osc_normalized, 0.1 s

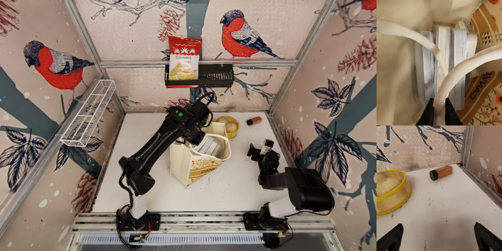R 363 -353 98, 95 -18 -26, -21 -98 -8, 92. L 297 33 278, 30 -17 -94, -59 -80 -4, 14. Camera -124 58 887, 64 1 -77, 0 -100 -1

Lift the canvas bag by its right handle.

[0.000, 0.000, 0.000, 0.000, 0.000, 0.000, -1.00, -0.020, -0.032, 0.087, -0.063, -0.078, 0.019, 0.78]
